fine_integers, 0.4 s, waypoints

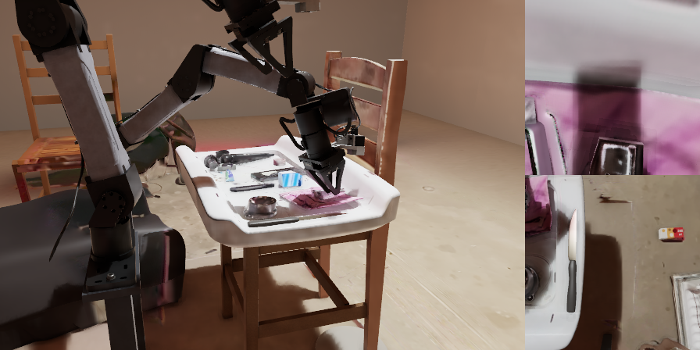R 272 -268 323, 48 0 -88, 0 -100 0, 92. L 471 -80 45, 33 -6 -94, 14 -98 11, 25. Camera 56 -914 345, 27 92 -28, 96 -29 -1
27237,-26849,32311,-30377,28,-7824,9200,47130,-7982,4499,30071,2404,5038,2521

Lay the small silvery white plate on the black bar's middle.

27231,-26844,32324,-30374,30,-7830,9200,46986,-7894,11571,29850,2455,5443,2152
